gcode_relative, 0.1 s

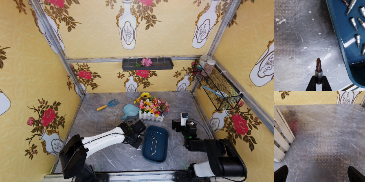R 350 -307 83, 90 1 -43, 0 -100 -3, 93. L 195 34 97, 15 -16 -98, -60 -80 4, 10. Camera -104 13 892, 70 0 -71, -2 -100 -2

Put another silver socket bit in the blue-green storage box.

T2 G91 G1 X-3.9 Y-13.9 Z2.8 A-0.7 B-0.4 C0.0 S0.0
